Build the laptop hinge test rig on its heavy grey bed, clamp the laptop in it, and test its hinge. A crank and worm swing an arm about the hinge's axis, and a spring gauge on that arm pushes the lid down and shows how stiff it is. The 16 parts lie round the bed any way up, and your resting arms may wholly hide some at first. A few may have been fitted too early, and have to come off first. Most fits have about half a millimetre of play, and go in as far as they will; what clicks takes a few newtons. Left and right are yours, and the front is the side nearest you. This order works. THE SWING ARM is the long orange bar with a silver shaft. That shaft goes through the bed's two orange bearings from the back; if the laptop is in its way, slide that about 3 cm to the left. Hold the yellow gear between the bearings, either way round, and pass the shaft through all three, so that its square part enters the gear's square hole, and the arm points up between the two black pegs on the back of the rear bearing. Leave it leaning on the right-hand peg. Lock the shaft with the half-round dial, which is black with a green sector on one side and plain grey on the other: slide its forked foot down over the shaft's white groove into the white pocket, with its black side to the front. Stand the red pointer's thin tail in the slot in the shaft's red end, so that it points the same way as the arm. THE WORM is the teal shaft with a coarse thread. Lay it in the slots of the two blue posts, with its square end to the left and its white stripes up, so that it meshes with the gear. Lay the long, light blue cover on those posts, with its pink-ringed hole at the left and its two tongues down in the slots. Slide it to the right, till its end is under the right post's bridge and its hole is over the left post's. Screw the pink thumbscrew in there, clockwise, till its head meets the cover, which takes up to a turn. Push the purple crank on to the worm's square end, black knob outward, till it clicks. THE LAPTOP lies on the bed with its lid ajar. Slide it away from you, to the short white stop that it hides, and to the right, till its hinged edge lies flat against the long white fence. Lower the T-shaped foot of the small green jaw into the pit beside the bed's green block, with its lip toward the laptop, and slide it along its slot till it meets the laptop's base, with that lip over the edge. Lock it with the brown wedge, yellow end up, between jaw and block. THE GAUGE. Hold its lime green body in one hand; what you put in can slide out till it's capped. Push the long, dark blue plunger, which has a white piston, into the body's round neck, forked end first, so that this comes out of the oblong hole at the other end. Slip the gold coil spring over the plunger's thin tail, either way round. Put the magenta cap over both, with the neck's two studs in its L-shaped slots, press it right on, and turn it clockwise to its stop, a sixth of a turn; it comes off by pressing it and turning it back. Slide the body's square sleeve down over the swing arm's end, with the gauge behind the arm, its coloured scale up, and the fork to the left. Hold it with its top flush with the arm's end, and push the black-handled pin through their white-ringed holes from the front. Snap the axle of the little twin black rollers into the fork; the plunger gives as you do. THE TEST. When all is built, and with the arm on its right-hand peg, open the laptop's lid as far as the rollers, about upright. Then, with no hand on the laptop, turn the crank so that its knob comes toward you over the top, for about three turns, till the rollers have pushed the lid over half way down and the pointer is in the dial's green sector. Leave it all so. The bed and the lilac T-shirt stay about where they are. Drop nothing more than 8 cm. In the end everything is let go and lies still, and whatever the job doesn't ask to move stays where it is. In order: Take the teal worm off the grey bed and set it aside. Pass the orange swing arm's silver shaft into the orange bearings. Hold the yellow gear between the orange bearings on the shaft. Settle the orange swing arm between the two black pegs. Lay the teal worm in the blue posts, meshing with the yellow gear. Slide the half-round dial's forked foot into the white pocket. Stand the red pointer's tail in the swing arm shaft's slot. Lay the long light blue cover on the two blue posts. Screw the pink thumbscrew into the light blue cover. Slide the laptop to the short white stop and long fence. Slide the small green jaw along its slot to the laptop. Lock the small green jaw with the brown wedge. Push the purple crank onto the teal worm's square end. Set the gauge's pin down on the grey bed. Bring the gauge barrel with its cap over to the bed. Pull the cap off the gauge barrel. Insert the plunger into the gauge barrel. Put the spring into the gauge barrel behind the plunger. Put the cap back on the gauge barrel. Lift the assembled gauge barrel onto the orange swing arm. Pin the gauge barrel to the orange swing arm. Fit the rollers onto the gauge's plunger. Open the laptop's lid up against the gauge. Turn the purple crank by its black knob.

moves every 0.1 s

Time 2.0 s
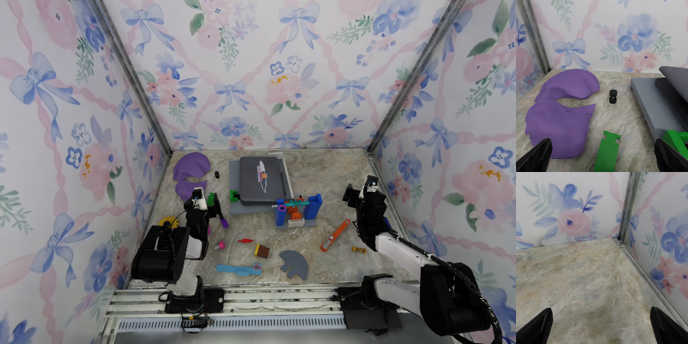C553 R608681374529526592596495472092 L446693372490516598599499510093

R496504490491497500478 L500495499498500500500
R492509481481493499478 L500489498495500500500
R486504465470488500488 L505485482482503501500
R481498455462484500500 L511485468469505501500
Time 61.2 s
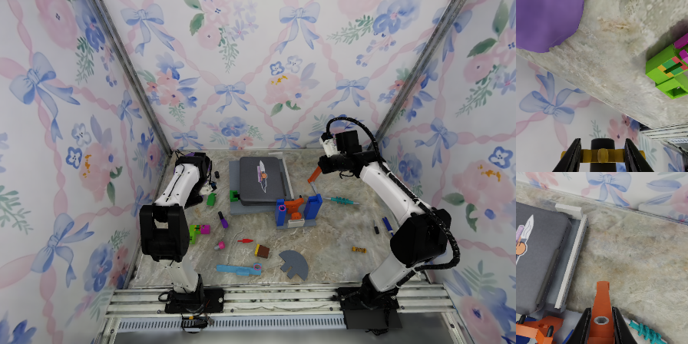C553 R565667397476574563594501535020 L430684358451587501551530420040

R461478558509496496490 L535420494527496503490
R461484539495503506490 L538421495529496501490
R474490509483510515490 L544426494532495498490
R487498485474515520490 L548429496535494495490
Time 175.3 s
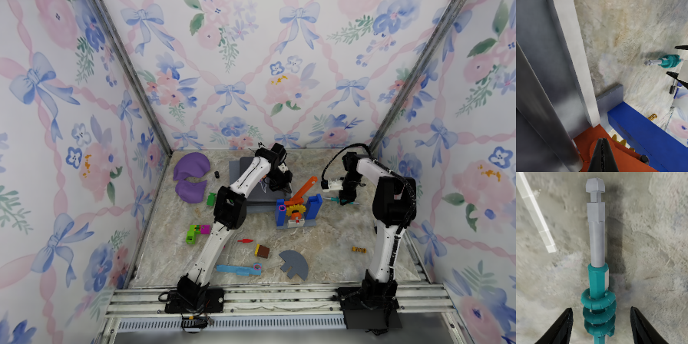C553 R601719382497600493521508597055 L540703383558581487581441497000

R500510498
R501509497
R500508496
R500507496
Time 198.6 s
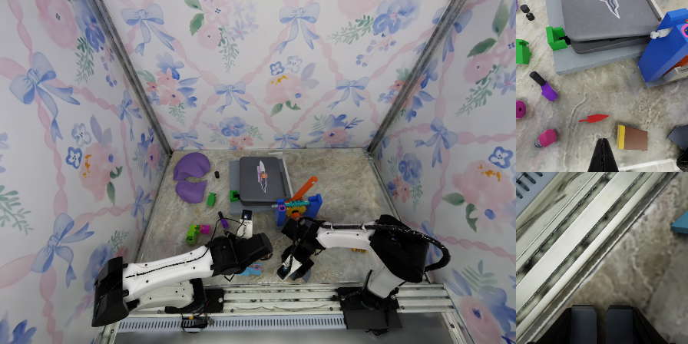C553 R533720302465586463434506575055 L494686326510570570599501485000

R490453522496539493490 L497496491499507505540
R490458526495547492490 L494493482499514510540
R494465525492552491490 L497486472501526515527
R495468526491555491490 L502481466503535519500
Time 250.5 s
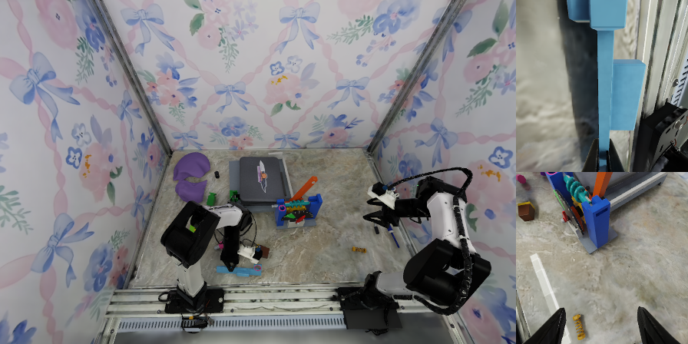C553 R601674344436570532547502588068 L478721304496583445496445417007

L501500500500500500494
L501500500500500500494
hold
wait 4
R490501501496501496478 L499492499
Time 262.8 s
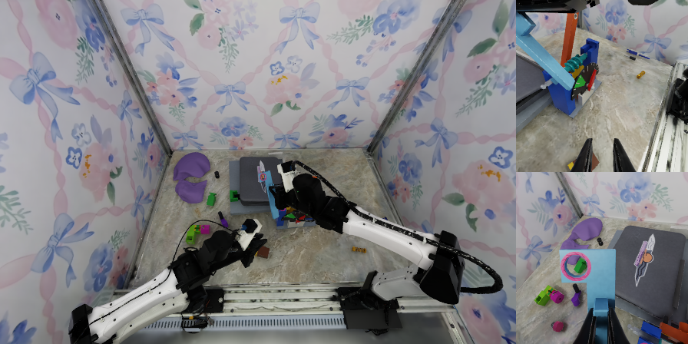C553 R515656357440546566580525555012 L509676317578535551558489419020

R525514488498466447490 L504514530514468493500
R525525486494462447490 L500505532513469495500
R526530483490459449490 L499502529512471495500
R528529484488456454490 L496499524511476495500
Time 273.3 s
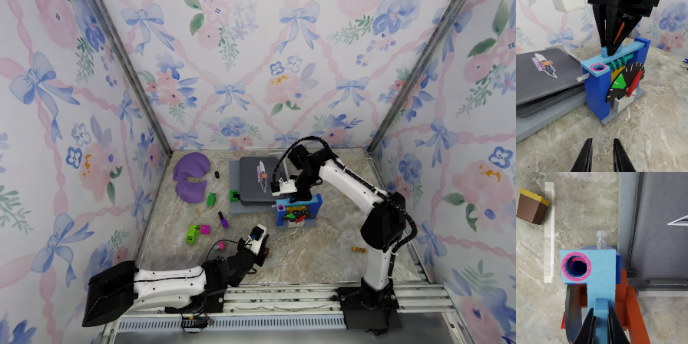C553 R536685360471596495488501599012 L510686326553526581583501445020

R519506499498502495490
R517506499498502495490
R515506499498501495490
R514506499498501495490
R514506499498501495490
R514506498498502495490
R513506498498502495490
R514506499498502495490
R512506498498501495490
R509506497498501495490
R510506497498501495490
R510506497498501495490
R510506497498501495490
R510506497498501495490
R510506497498501495490
R510506497498501495490
R510506497498501495490
R510506497498501495490
R508506497498501495490
R506506497498501495490
R506506497498501495490
R506506497498501495490
R506506497498501495490
R506506497498501495490
R506506497498501495490
R506506497498501495490
R506506497498501495490
R507506497498501495490
R504506497498501495490
R501506497498501495490
R501506497498501495490
R502506498498501495490
R502506498498501495490
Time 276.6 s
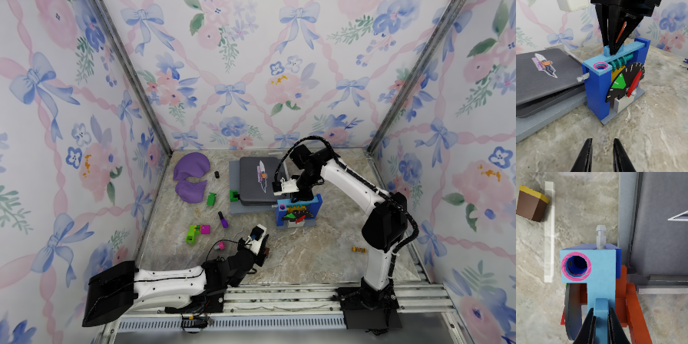C553 R537685360471596495489501599012 L510686326553526581583501445020

R502506498498501495490
R503506498498501495490
R503506498498501495490
R502506498499501495490
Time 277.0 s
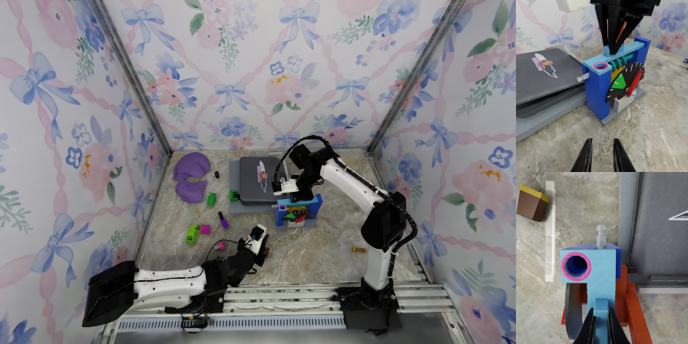C553 R537685360472596495489502599012 L510686326553526581583501445020

R502506498499501496490
R502503500500501498490
R501500502500501501490
R501500502
R501500502
R501500502
R501500502
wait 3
R499500500500500501514
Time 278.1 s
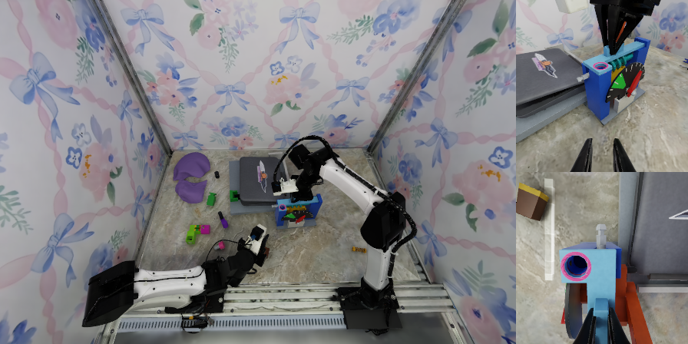C553 R537685360473596495489502599012 L510686326553526581583501445020

R499500500500500501512
R499500500500500501510
R498498501
R498498502
R498498502
R498498501
R498498501
R498498501
R499498501
R499498500
R499498500
R499498500
R499498500
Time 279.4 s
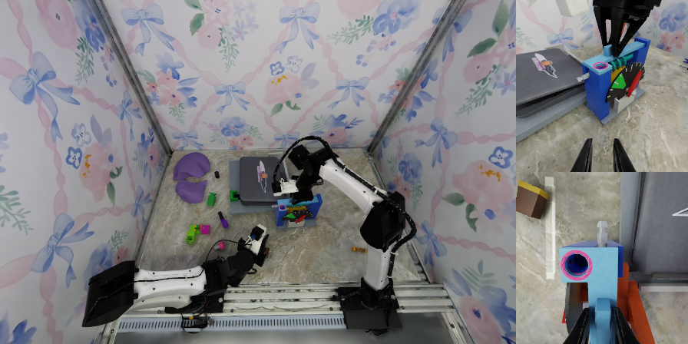C553 R538685360474596495489503599023 L510686326553526581583501445020

R500496500 L493507501499501510532
R500494500 L487514501498502520532
R501491500 L477520501496504534517
R502487500500499501500 L469527500494506545500
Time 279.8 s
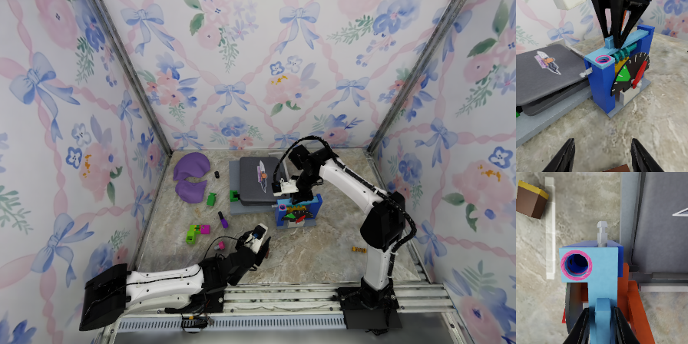C553 R538685360474596494489503599023 L508686327549536579582512444051

R503483500 L462533499490508554500
R503480501 L457538497487510560500
R503478501501500502500 L453540495481511561500
R504478499 L450541493477512561500
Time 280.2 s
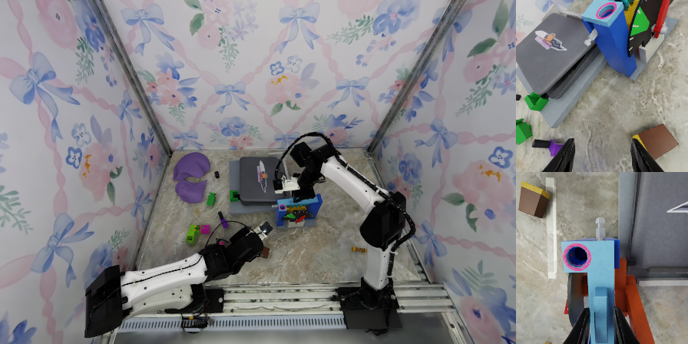C553 R539682360474596494491504600023 L499691329528564571565542436051

R508480497501500502500 L447539491472512558500
R510480496502501503500 L446535489468511556500
R514479494502502504500 L446532488463510551500
R516477491503503505500 L446529487459509548500
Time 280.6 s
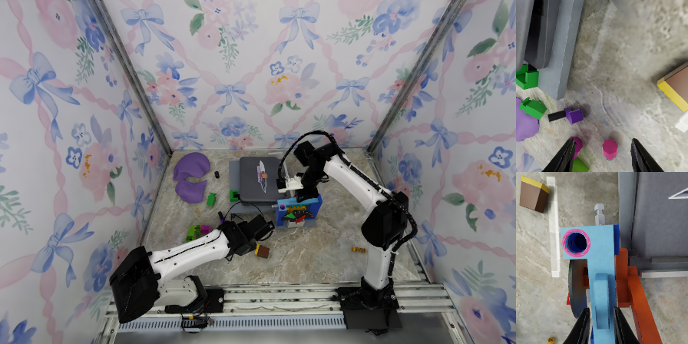C553 R543682360475597493494506600023 L488700332494588547537546419051

R524475487504506507500 L447526486456507541500
R529474485506508509500 L450523484454505536500
R545476477505515510500 L456518483458503528500
R556476474506521512500 L461513481461501523500
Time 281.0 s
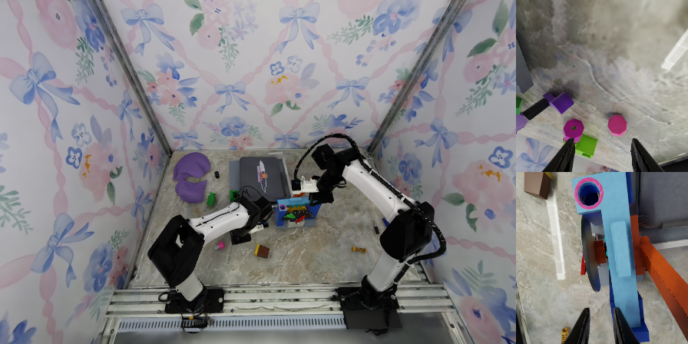C553 R557680354472596496507506600023 L479707334467593513526522406051

R559478474507526513500 L467508479469501517500
R557478477508527513500 L473504480474500513500
R545481482508524511500 L478500479481501510500
R536484487508521510500 L482498480485501508500
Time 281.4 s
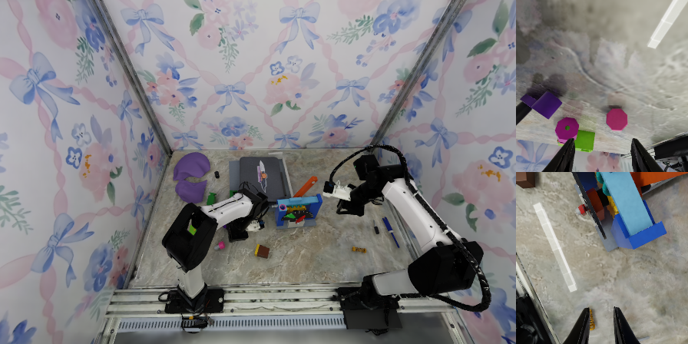C553 R579678345466594509537505593023 L475710334460592498525509404051

R523486492507515508500 L484497480488501507500
R514487495507511507500 L484497481489500507500
R504487499506505505500 L485497482490500506500
R497488501506502504500 L485497482490500506500
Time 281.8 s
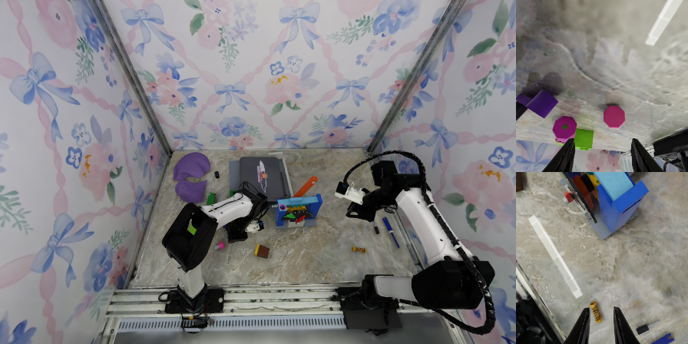C553 R586677343465593515549505587023 L474710333459591496525506403051

R494488503506500504500 L486498484491499506500
R494488503505500504500 L488498486492499505500
R494487502506499504500 L491499489494500504500
R494487502506499504500 L495499493496500503500
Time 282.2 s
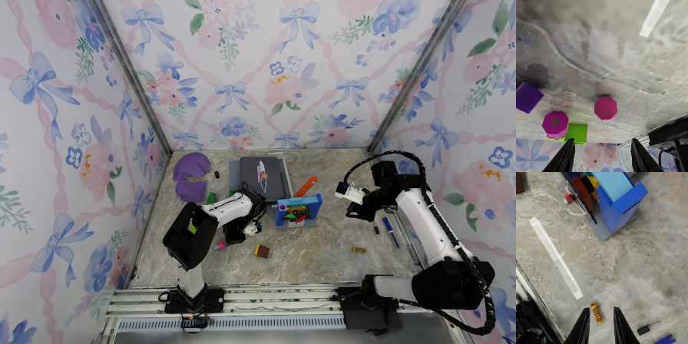C553 R585677343464592515549505587023 L472709330456589490525501403051

R495488503505499503500 L497500496
R497491503504499502500 L498501498
R498495503
R499496503
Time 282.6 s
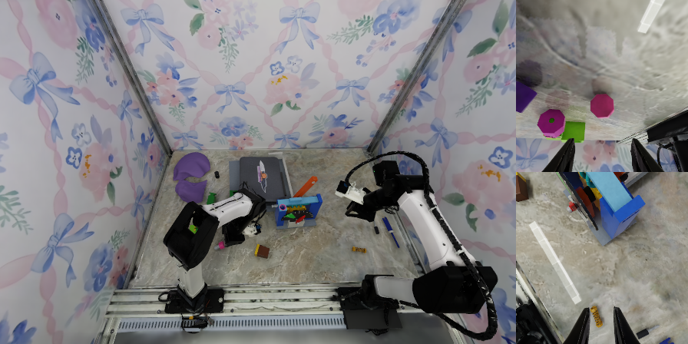C553 R584675343462591518548503587023 L471709329455588488525500403051

R500497502
R500497502
hold
hold
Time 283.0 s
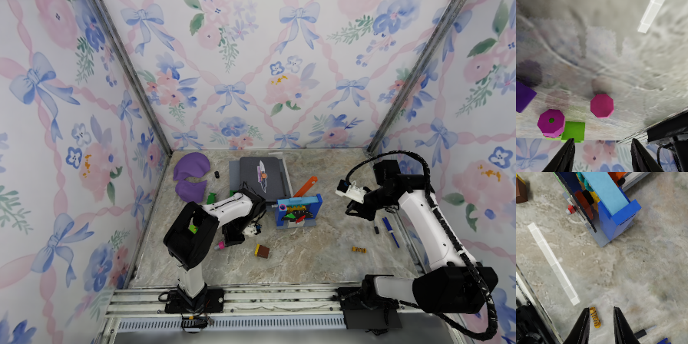C553 R584674344461590519548502587023 L471709329455588488525500403051

hold
hold
L499506500501499500500
L498511500501497500500
L496519500501495499500
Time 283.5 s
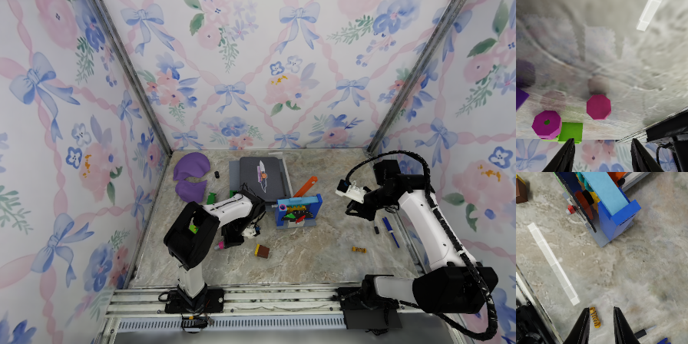C553 R584674344461590519548502587023 L470711328454588486525498403051

L497522503503494498500
L498522504503493498500
L502516506504494497500
L503514507504495497500
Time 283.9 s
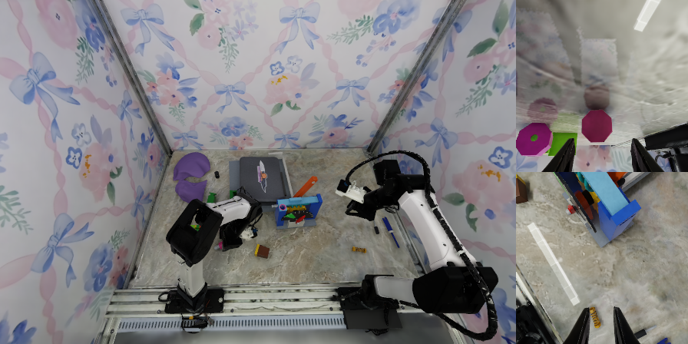C553 R584674344461590519548502587023 L468716327454587484530498405051

L503512506504495497500
L501512504503495498500
L501512504503495498500
L502509504503496498500
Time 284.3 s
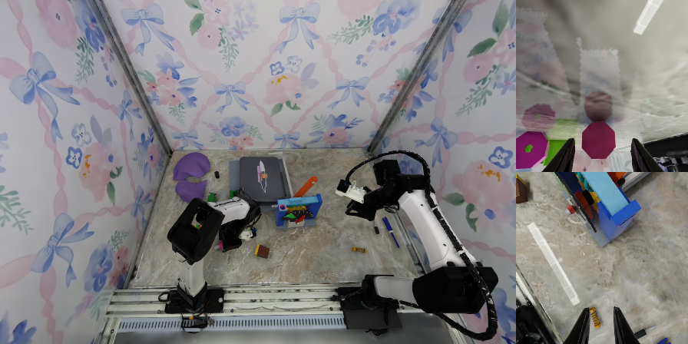C553 R584674344461590519548502587023 L467719327455588483533498405051

L502509504503496498500
L502510504503496498500
L502508504503496498500
L502506504503497499500
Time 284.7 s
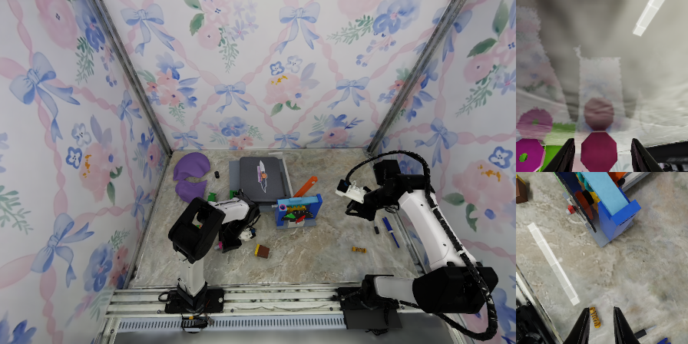C553 R584674344461590519548502587023 L466721327456588482534499406051

L503503504503498498500
L503502504503498499500
L503502504502498499500
L503502504502498499500
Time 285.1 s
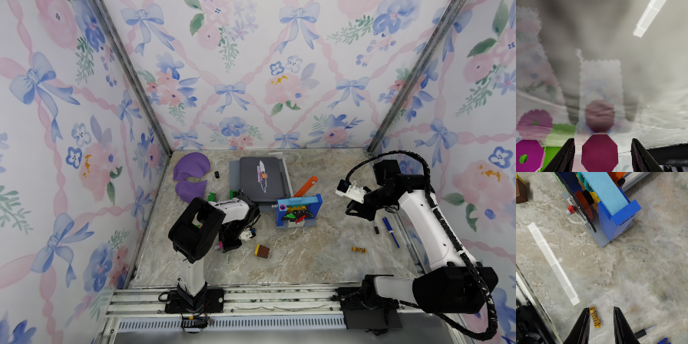C553 R584674344461590519548502587023 L467722328456588483535499406051

L503501504
L503500503
L502500503
L502500502
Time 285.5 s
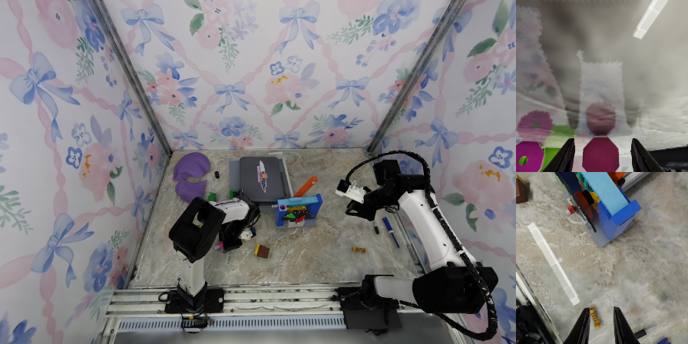C553 R584674344461590519548502587023 L467722328456588483536500407051

L501499502
hold
hold
hold
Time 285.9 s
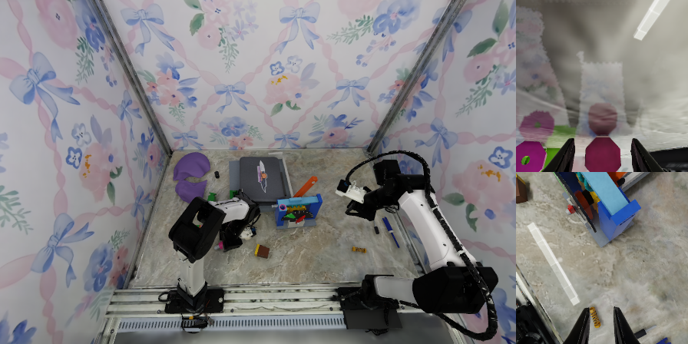C553 R584674344462590519548502587023 L467722328457589483536500407051

hold
L500500500500501500463
L500500500500501500463
L500500500500500500480
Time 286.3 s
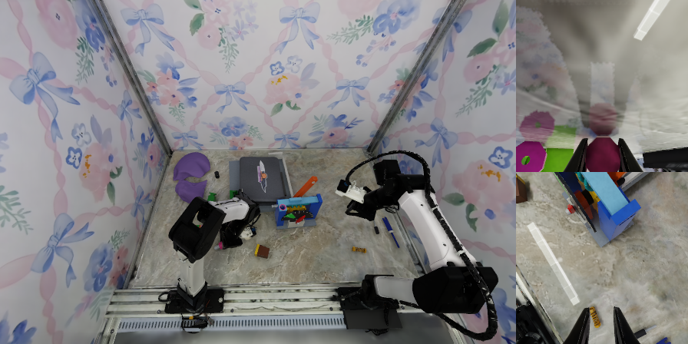C553 R584674344462590519548502587023 L467722328457589484536500407027

L500500500500500500488
L500500500500501500488
L500500500500500500488
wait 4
R495502498504503505500 L499492499
R490503497508505511500 L498485498499500501490
R482506492514507520500 L505470500505498502490
